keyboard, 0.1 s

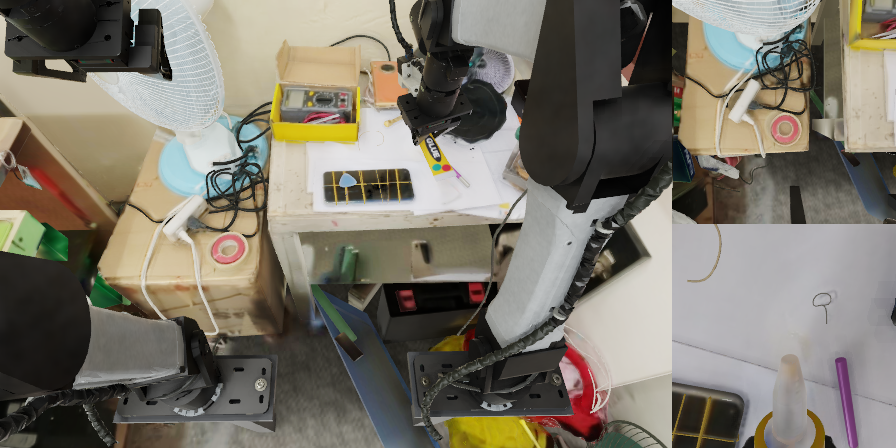R 153 474 478, 3 98 17, 94 -9 32, 28. L -238 257 361, -1 89 45, 100 1 1, 93. Camera 550, 0 85 53, 100 1 0

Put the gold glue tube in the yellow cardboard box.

R> a18 r2 w10 i1 q6 l1 x10
